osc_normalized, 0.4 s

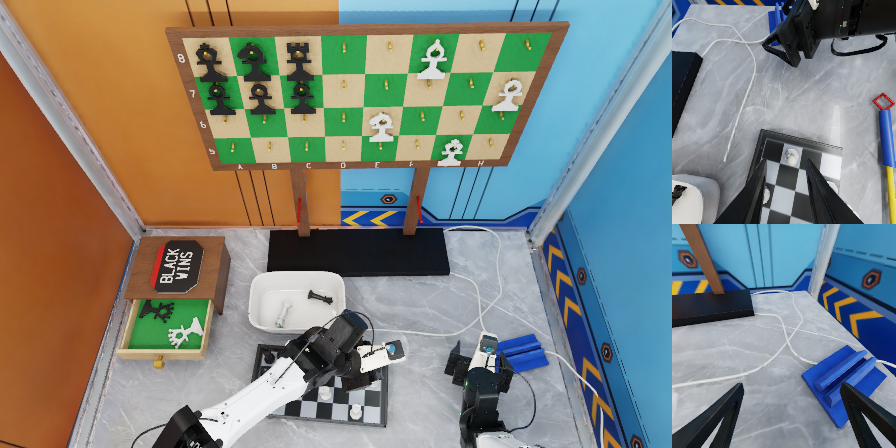R 371 -337 80, 87 -29 -39, -29 -96 6, 94. L 315 -91 131, 15 -61 -77, -99 -15 -7, 40. Camera 4 -18 1129, 57 1 -82, 1 -100 -1

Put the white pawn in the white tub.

[0.000, 0.000, 0.000, 0.000, 0.000, 0.000, -1.00, -0.006, -0.003, -0.045, 0.018, 0.018, 0.004, 0.16]
